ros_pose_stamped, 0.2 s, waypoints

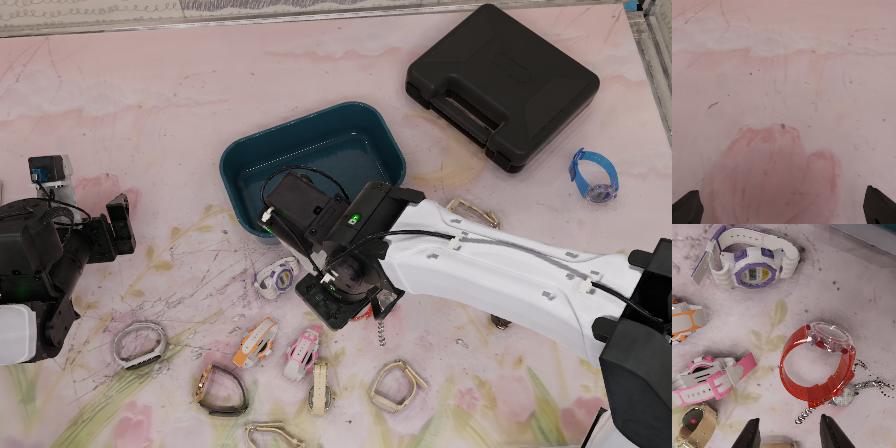R 224 -30 94, 13 11 -99, 66 -76 1, 32. L 380 304 61, 86 2 -52, 3 -100 1, 89. Camera -20 -24 813, 42 -1 -91, -6 -100 -2
right_pose: {position: {x: 0.2243, y: -0.0305, z: 0.0942}, orientation: {x: -0.933, y: -0.349, z: -0.080, w: 0.027}}
right_gripper: {position: 0.0324}
left_pose: {position: {x: 0.3805, y: 0.3041, z: 0.0609}, orientation: {x: -0.871, y: -0.013, z: -0.491, w: 0.004}}
left_gripper: {position: 0.0892}

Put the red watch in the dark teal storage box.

right_pose: {position: {x: 0.2167, y: -0.0329, z: 0.0941}, orientation: {x: -0.930, y: -0.361, z: -0.060, w: 0.022}}
right_gripper: {position: 0.0321}
